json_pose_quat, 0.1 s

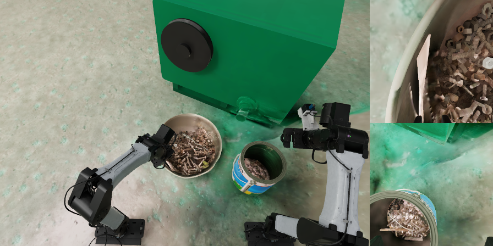R 281 -358 316, 48 1 -88, -2 -100 -2, 95. L 289 137 98, 24 -14 -96, 61 -75 26, 19. Camera -81 43 974, 54 1 -84, 2 -100 0
{"right": {"position": [0.281, -0.358, 0.316], "rotation": [0.006, -0.969, 0.010, -0.246], "gripper": 0.095}, "left": {"position": [0.289, 0.137, 0.098], "rotation": [0.109, 0.930, 0.339, 0.091], "gripper": 0.019}}

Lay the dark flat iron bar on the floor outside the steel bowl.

{"left": {"position": [0.290, 0.138, 0.075], "rotation": [0.102, 0.931, 0.340, 0.086], "gripper": 0.020}}
